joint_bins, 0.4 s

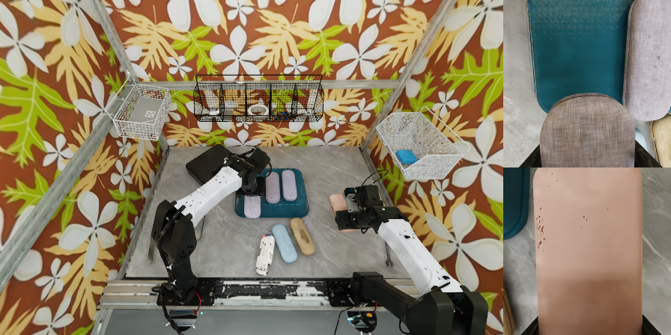R joints 1 61 44 -50 -1 -2, 238 -296 106, 39 3 -92, 6 -100 0, 67. L joints -38 103 94 -63 -6 -38, 331 68 165, 31 -11 -95, 0 -99 11, 63. Camera -117 63 864, 64 1 -77, 0 -100 -1

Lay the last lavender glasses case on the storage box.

128 128 128 128 128 128 140 139 162 167 123 131 137 127
